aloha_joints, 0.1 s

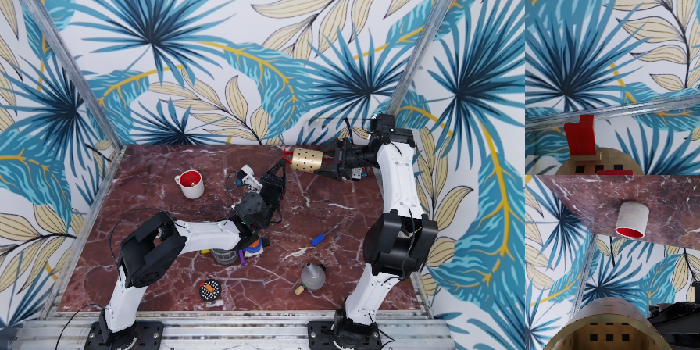R joints -11 106 110 -78 -56 93, 404 -241 296, 31 79 -53, -95 22 -22, 65. L joints -56 122 78 62 -34 -81, 402 -132 287, 90 -36 24, -21 11 97, 8. Camera -109 -65 883, 62 -1 -78, 0 -100 1
[-0.984, 2.135, 1.369, 1.079, -0.591, -1.413, 0.09, -0.196, 1.849, 1.923, -1.356, -0.985, 1.627, 0.69]

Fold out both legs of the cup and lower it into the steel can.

[-1.048, 2.204, 1.441, 1.126, -0.797, -1.373, 0.01, -0.206, 1.843, 1.915, -1.319, -0.961, 1.645, 0.54]
